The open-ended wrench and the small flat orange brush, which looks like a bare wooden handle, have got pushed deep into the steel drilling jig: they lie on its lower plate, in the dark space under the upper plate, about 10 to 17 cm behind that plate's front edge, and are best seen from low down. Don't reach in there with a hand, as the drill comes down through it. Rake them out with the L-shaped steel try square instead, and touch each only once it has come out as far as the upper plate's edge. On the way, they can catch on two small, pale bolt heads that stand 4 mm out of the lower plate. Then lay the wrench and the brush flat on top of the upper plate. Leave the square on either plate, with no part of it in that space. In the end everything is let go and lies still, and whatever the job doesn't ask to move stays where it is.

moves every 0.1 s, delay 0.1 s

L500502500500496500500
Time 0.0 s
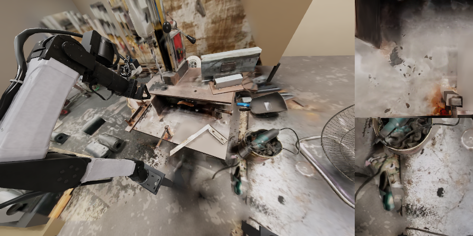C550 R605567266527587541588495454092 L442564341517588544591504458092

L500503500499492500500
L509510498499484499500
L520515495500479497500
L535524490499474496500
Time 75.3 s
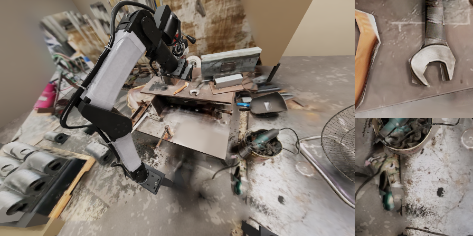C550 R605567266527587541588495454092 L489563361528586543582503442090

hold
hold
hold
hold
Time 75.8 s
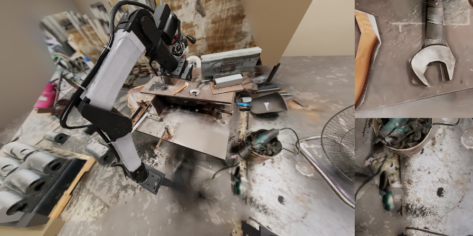C550 R605567266527587541588495454092 L489563361528586543582503443090

done
